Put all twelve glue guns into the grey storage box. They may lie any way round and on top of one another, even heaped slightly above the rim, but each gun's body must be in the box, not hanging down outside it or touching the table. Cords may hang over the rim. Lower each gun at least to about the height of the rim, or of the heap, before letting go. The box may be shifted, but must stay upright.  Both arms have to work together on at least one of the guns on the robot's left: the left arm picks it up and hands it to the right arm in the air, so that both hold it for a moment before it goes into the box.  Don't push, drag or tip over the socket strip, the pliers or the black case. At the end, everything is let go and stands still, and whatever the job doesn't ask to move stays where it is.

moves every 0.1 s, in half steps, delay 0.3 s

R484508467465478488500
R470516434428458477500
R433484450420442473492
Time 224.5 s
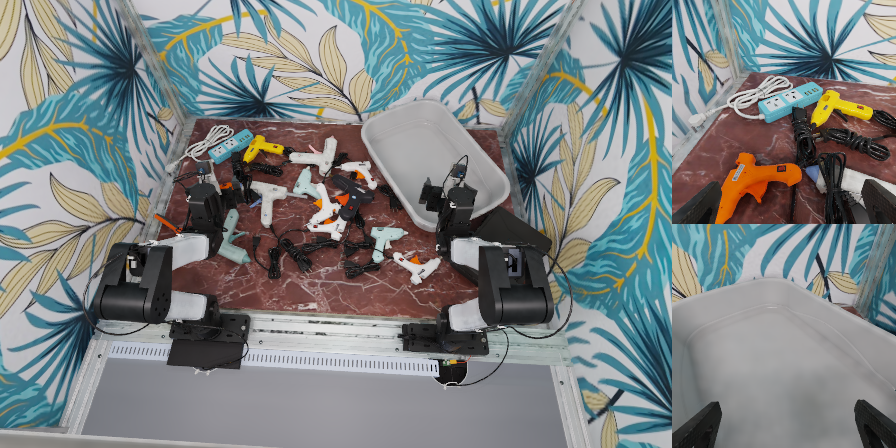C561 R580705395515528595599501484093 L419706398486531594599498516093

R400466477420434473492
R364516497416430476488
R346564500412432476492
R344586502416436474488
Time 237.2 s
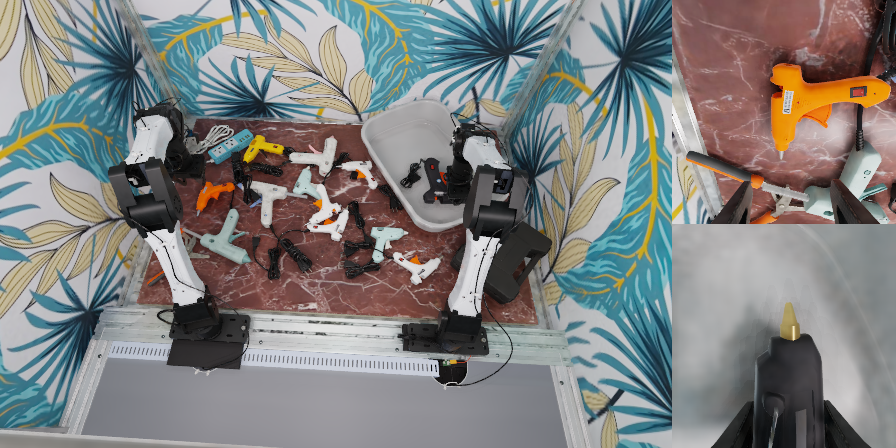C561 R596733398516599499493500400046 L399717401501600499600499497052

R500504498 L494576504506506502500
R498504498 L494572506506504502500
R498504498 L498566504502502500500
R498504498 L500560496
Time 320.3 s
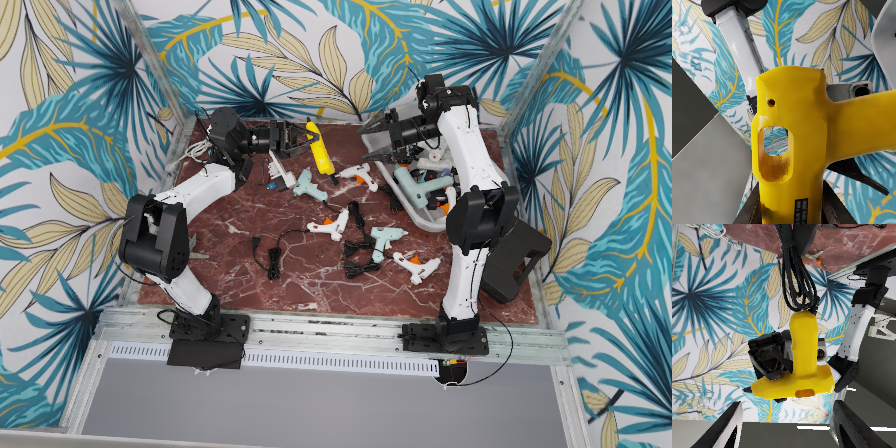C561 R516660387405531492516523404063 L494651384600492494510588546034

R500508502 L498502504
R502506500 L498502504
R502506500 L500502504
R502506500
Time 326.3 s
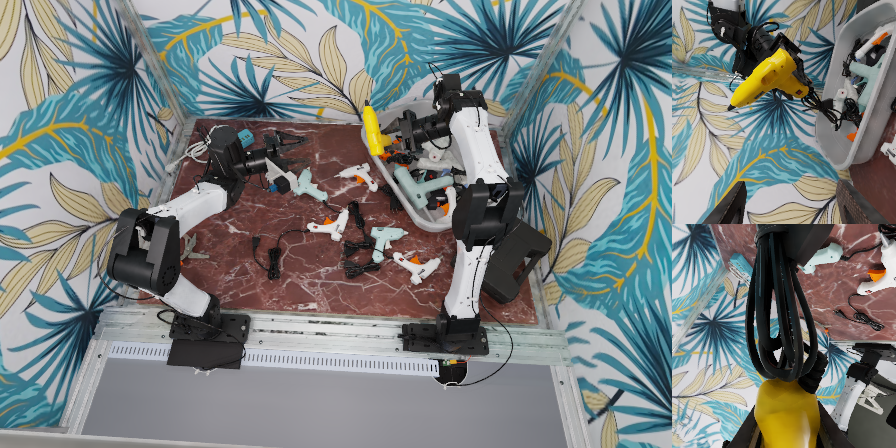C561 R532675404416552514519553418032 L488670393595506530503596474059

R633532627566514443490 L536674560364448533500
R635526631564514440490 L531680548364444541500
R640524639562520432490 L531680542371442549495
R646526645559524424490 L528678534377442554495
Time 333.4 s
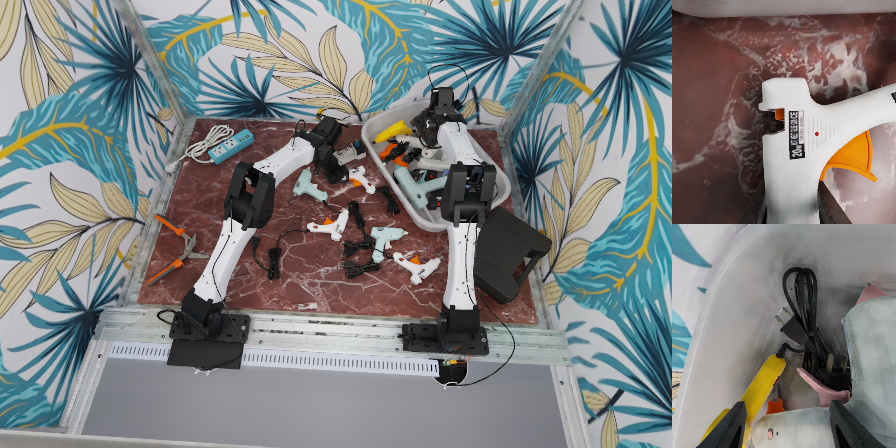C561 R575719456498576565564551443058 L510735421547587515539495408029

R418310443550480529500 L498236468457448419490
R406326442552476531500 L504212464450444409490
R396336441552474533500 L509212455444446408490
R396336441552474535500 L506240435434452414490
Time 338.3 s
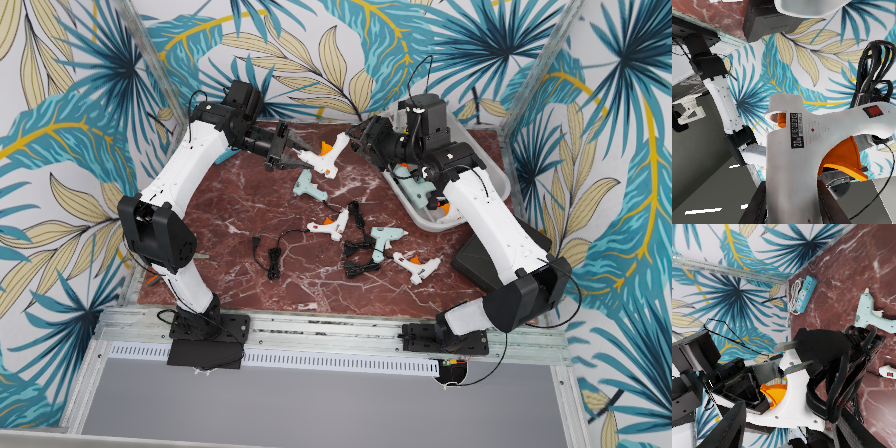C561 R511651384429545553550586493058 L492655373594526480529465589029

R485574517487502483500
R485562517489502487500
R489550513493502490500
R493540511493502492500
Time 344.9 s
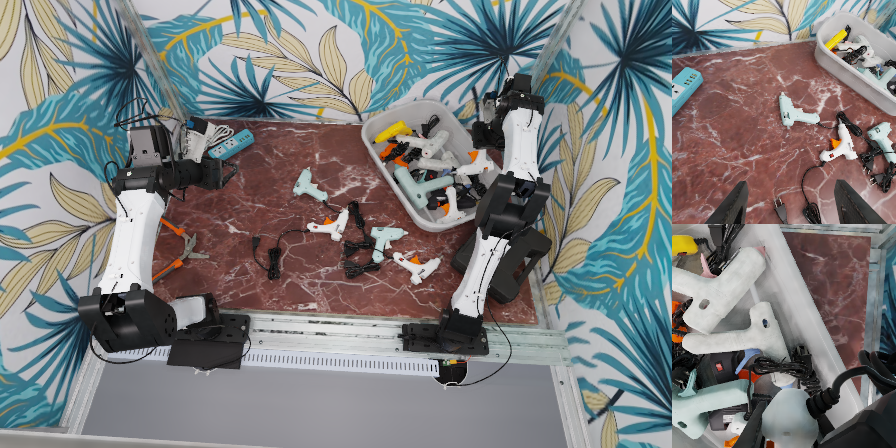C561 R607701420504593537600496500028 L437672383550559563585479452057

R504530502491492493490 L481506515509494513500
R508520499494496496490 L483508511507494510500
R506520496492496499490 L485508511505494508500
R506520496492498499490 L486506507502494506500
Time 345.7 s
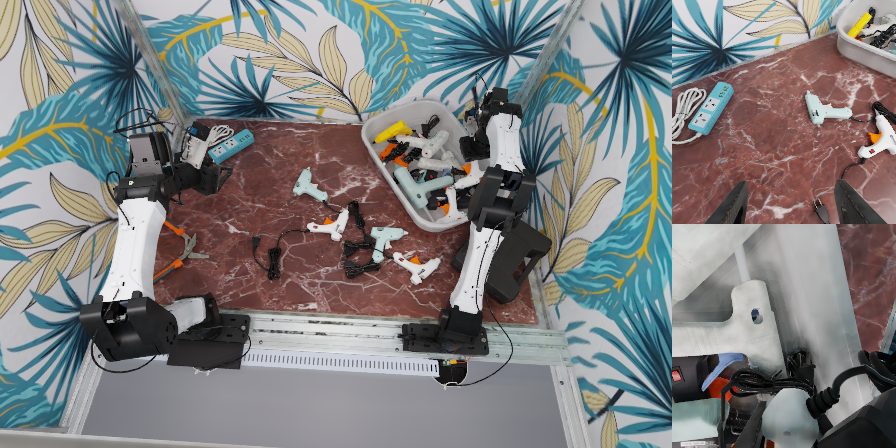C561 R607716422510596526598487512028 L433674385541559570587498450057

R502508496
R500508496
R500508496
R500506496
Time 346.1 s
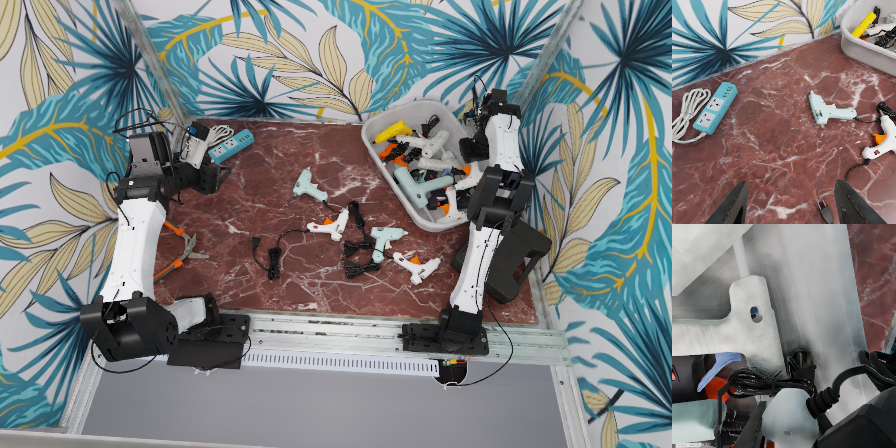C561 R607717422510597524598487513028 L432674385540558571587499451057

R500506496
R498506498
R498506498
R498504498
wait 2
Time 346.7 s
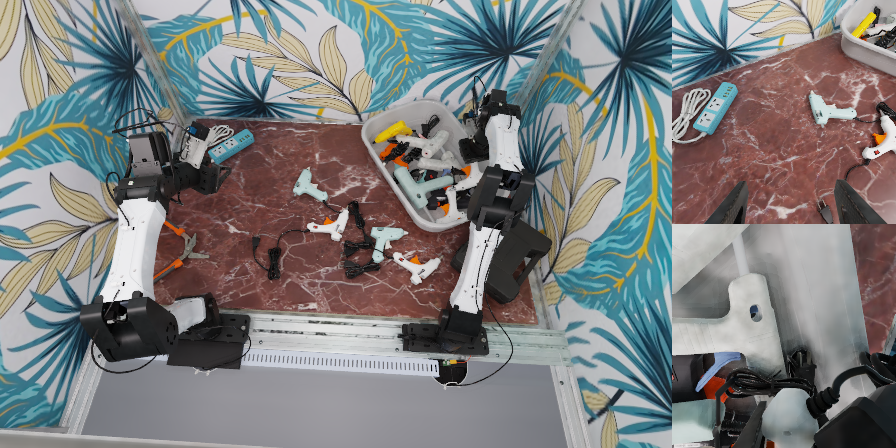C561 R607718422510597523598487514028 L432674385540558571587500451057

hold
hold
R498498500500500500527
R500498500500500500527
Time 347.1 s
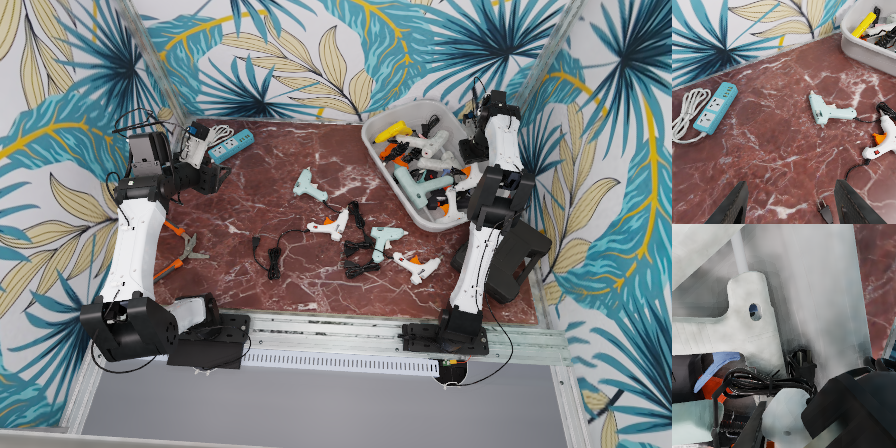C561 R607718421510597523598487514028 L432674385540558571587500451057

R500498500500500500524
hold
hold
hold
hold
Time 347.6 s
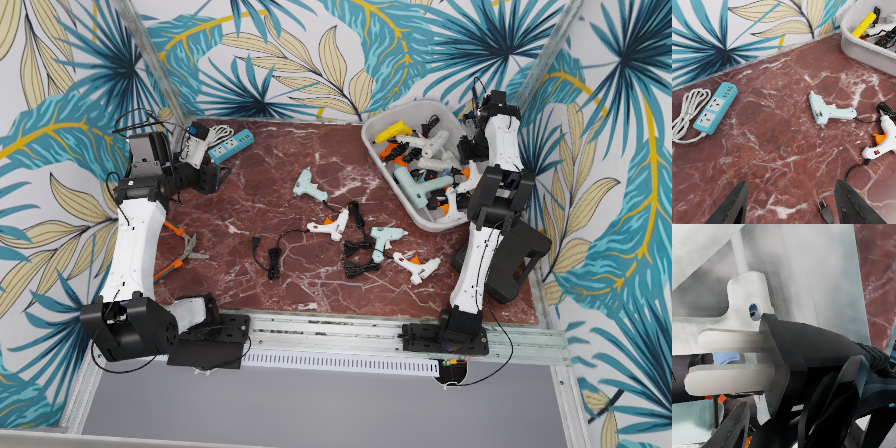C561 R607718421510597523598487514054 L432674385540558571587500451057

R495464492502496500500
R493428486504492500500
R476388468510484497500
R459352453516476495500
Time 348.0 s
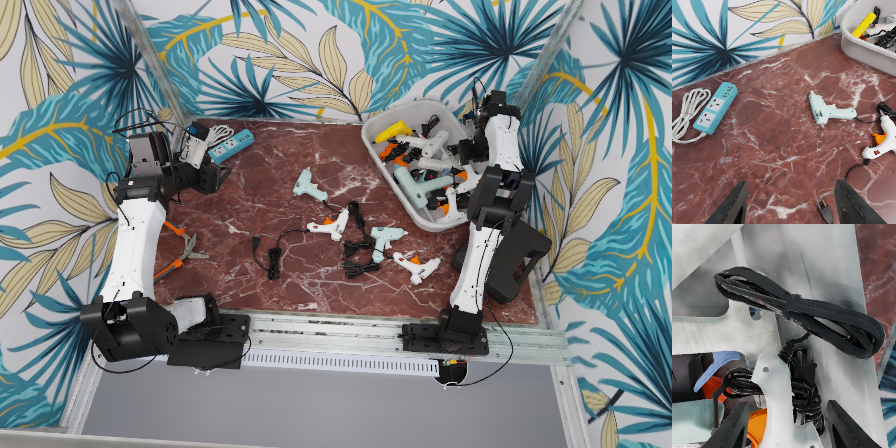C561 R607718421510597523598487514054 L432674385540558571587500451057

R430372412508468497500
R404404386500462500500
R387454367490458503500
R387488367484456505500
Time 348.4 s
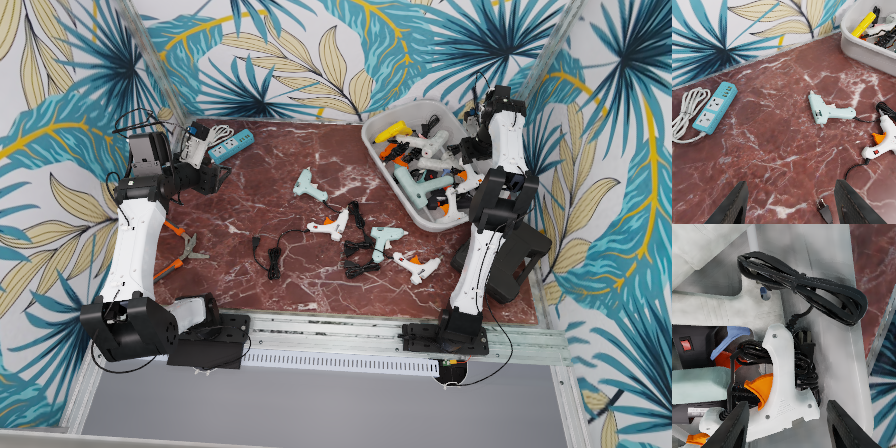C561 R605708415510597523597486519054 L432674385540558571587499451057

R393498375484458505500
R398494379486460505500
R398494381490462503496
R396496381492462503500
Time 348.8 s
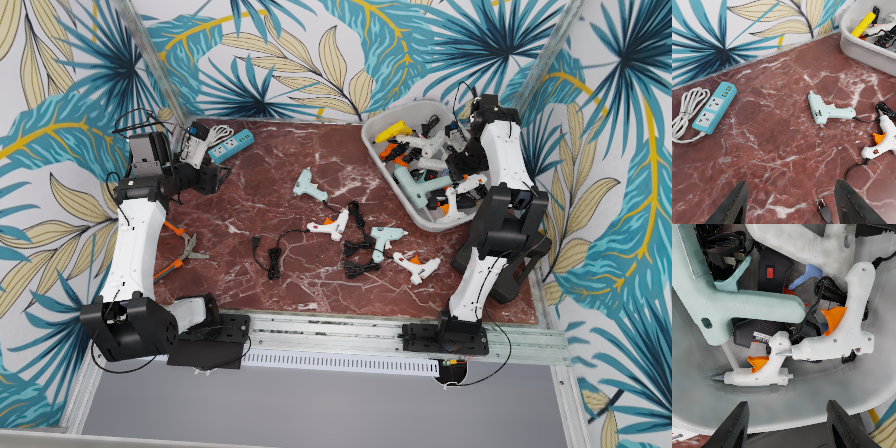C561 R588702393505599516592490538054 L432674385540559570587499451057

R398512385494464502500
R402526388494468504500
R410546390494472502500
R415556395494476502500
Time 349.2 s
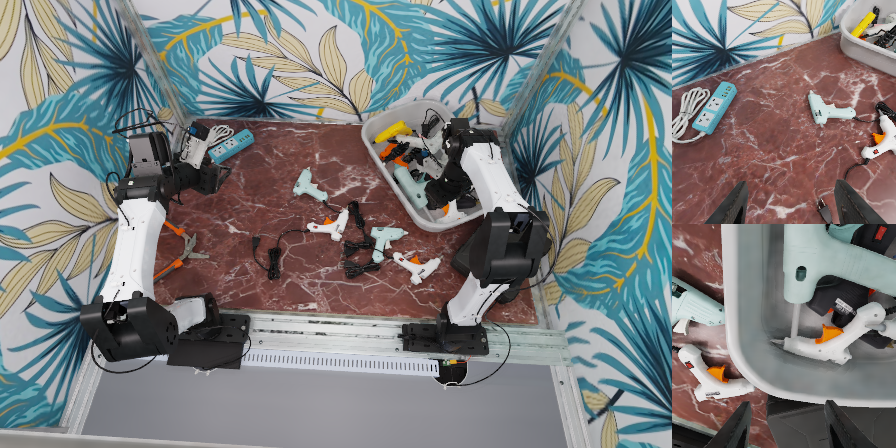C561 R573704376502600508584494554051 L432674385540559570587499451057

R432550416496480502500
R448538437500486502500
R470516470504494504500
R483500491506500506500
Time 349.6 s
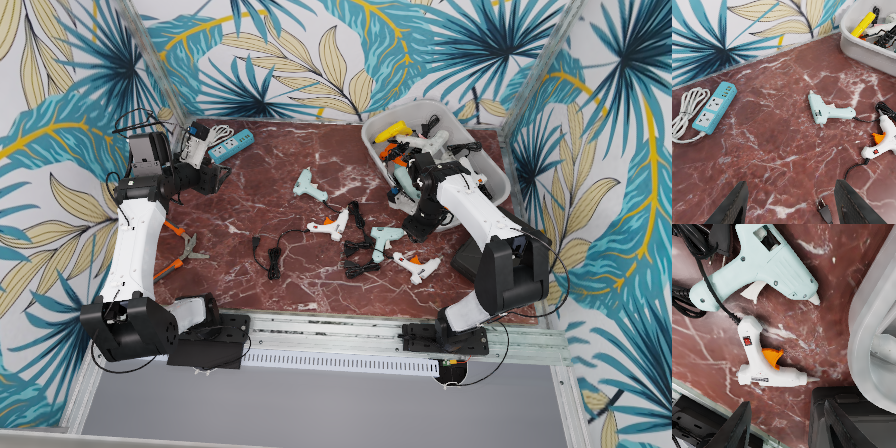C561 R556714354502600499569500572051 L432674385540559570587499451057

R492492503508502505500
R494490502506502506500
R496490500504502506500
R496492498504500504500
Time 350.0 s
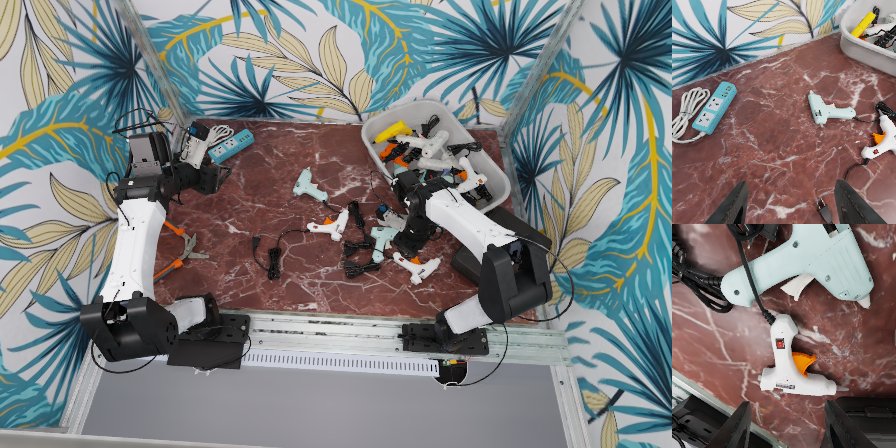C561 R552718348503600497566501575051 L432674385540559570587499451057

R498492498
R498496498
hold
hold
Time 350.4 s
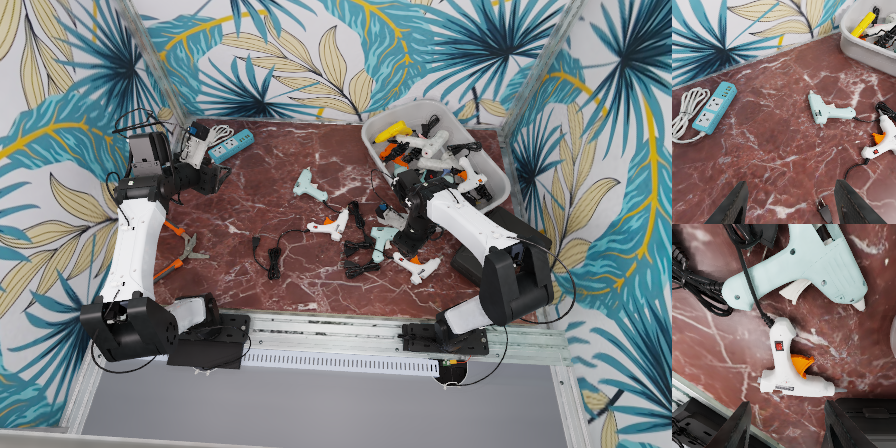C561 R551717348501600499566500575051 L432674385540559570587499451057

hold
R489528511504500502500
R480556523510500505500
R479580519506500504500
R481590517
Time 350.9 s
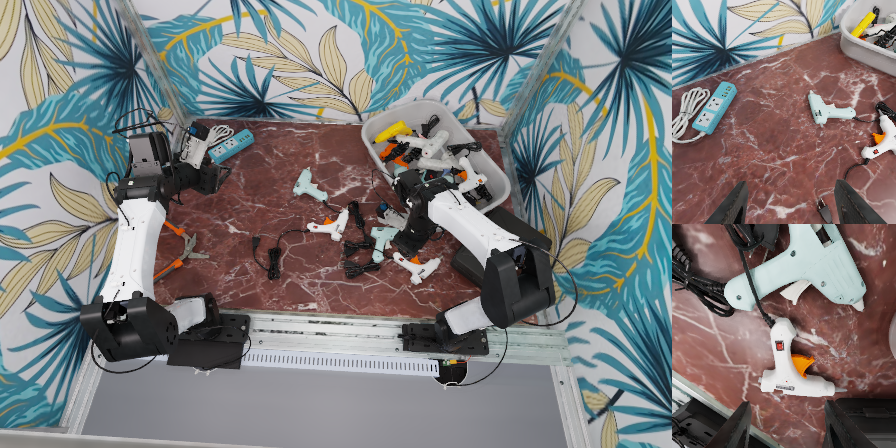C561 R551717348500600500566500575051 L432674385540559570587499451057

R485582517
R489572515504500502500
R493558513502500502500
R496554504500500500500
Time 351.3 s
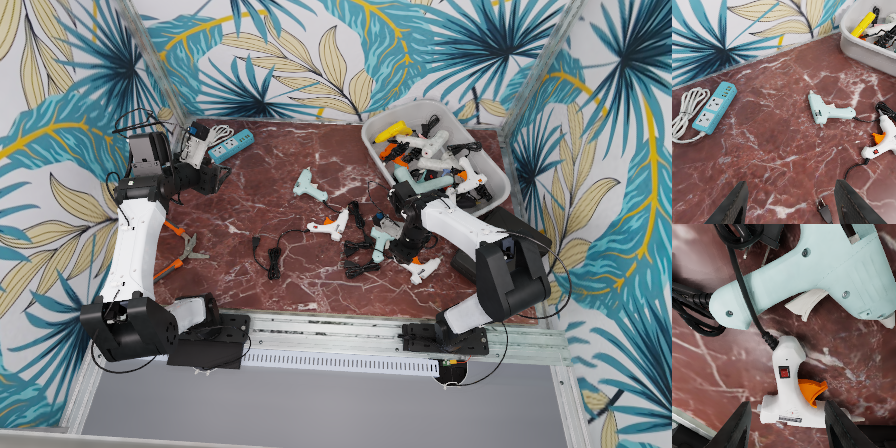C561 R550727348500600500566500575051 L432674385540559570587499451057

R496536504
R496522504
R495508508
R496506506
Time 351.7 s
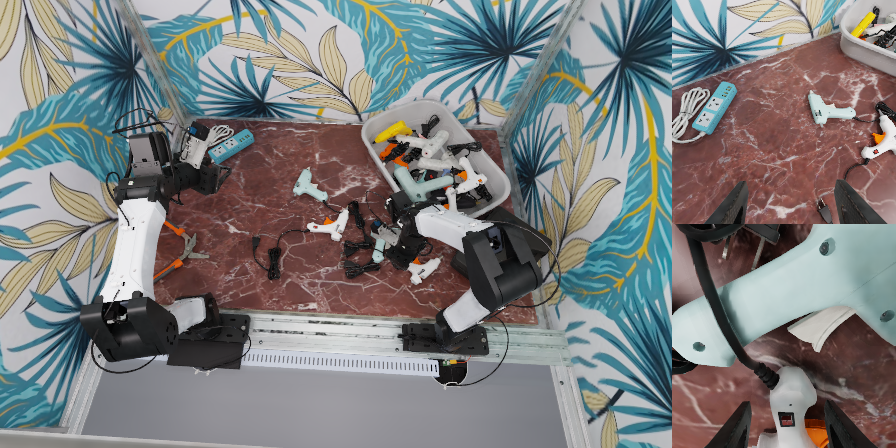C561 R549738348500600500566500575051 L432674385540559570587499451057

R498506502
R500506500
R500506500
hold
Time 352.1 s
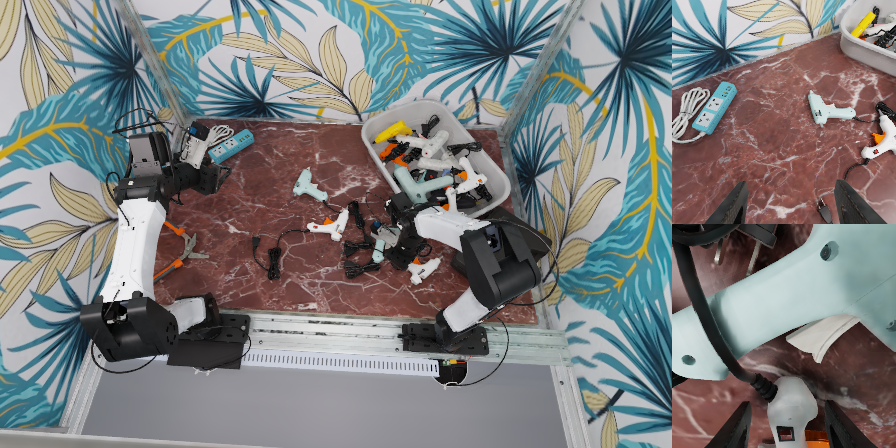C561 R549740348500600501567500575051 L432674385540559570587499451057

hold
hold
hold
R500500502500500500460
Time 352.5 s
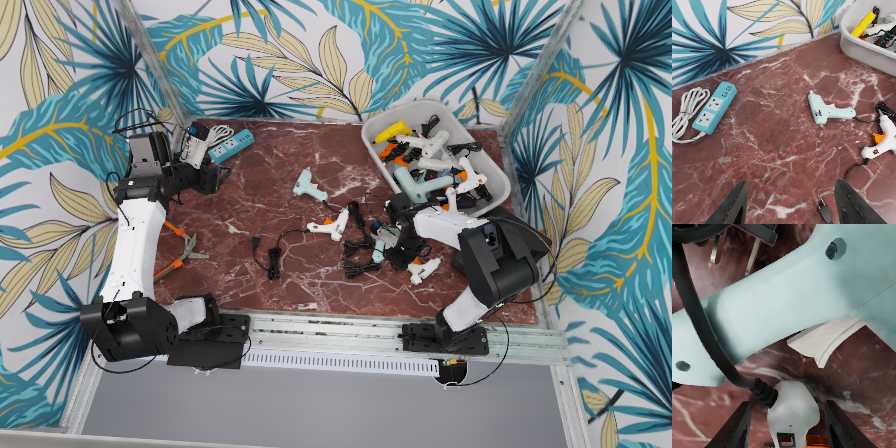C561 R549740348500600500566500575051 L432674385540559570587499451057

R500500502500500498460
R500498502500500500468
R500498500500500500472
R500498500500500500472
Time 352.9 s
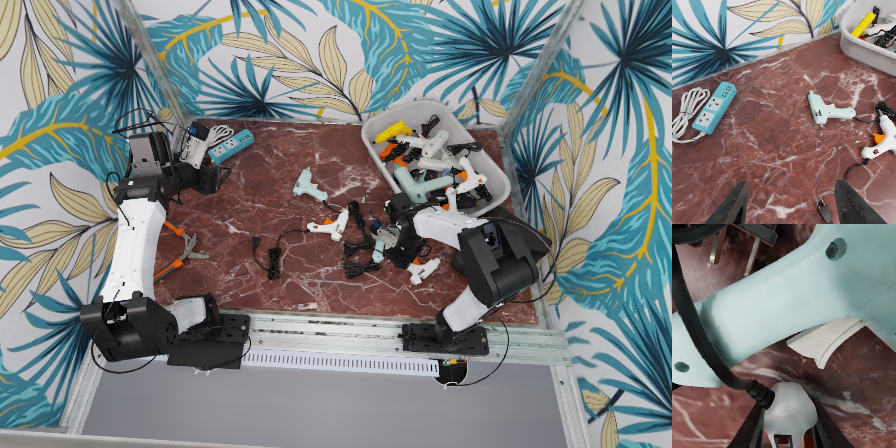C561 R549740348500600500566500575030 L432674385540559570587499451057

R500498500500500500472
R507460484492500497490
R516424467484500493490
R512378475490502495490
R509350485498502498490
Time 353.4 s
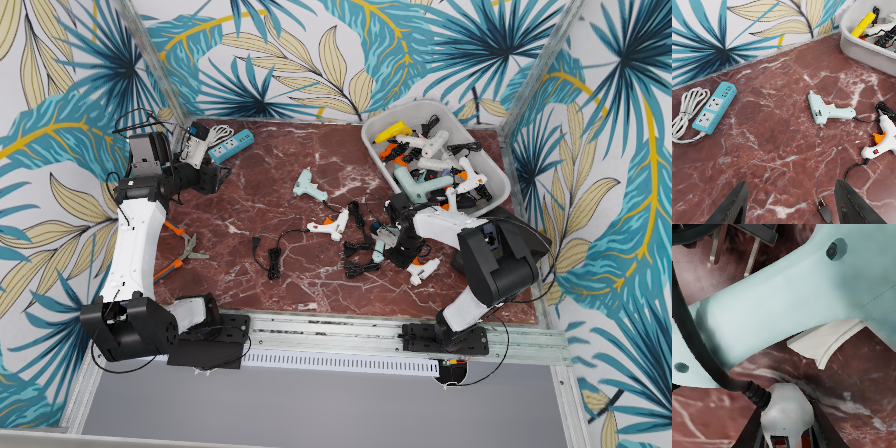C561 R549740348500600499566500575028 L432674385540559570587499451057

R512338495506508502490
R516338497508512503490
R524338504514518505490
R527336514519522509490
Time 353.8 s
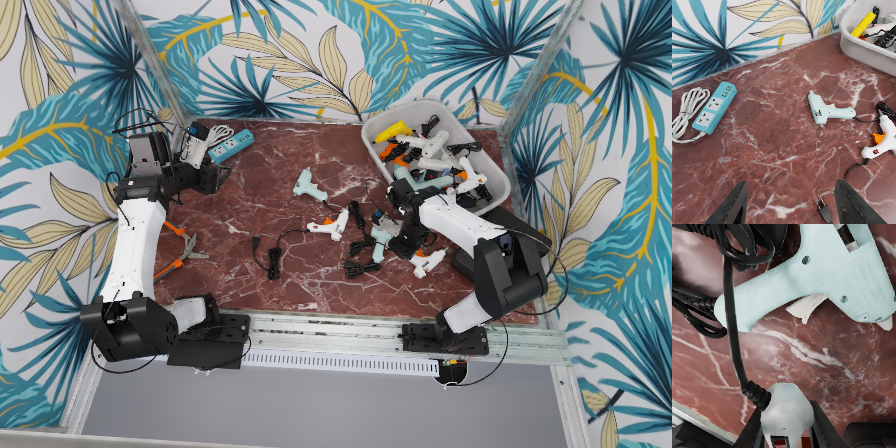C561 R549726348501600498566501575028 L432674385540559570587499451057

R541344541525528510490
R548354565529532512490
R566390594527538510490
R576424613520540507490
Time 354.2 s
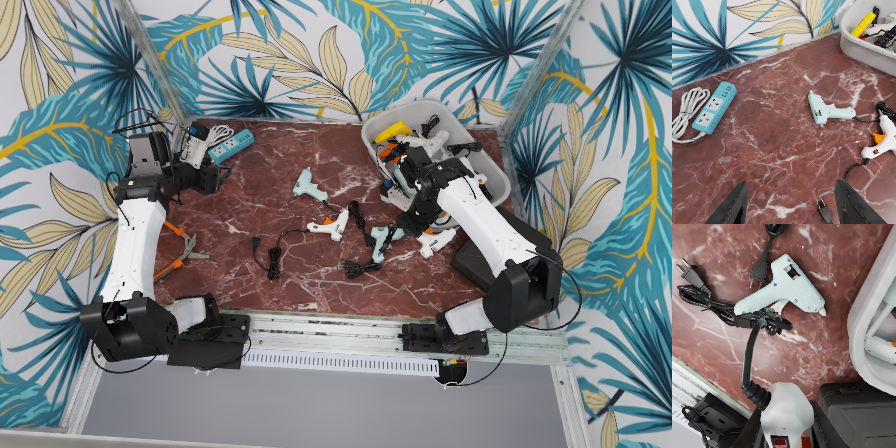C561 R550697354496599511572495569028 L432674385540559570587499451057

R585466627512540505490
R587484633510538503490
R585498639512538503490
R584502645514538503490
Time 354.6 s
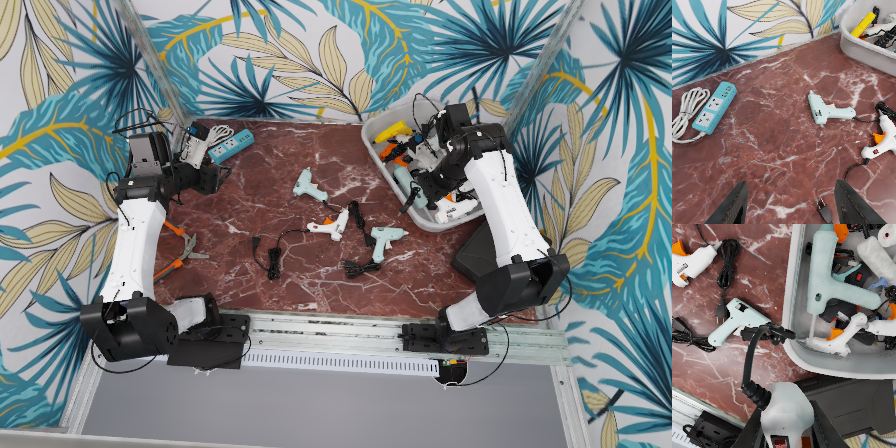C561 R561679370495596526585490551028 L432674385540559570587499451057

R569540628506534504490
R553576609498530502490
R526614560486522503490
R510632531478516503490
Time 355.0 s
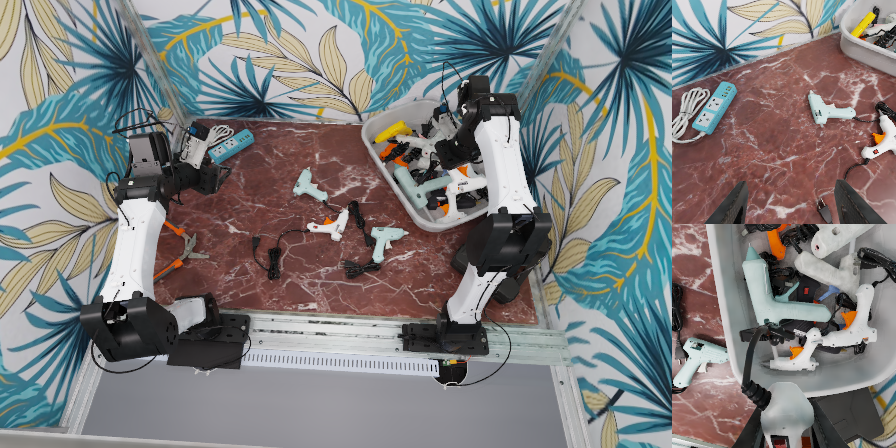C561 R575681392500596527594491533028 L432674385540559570587499451057

R499636510476512502490
R494644500472510502490
R492632495472508500490
R490616495474506500490
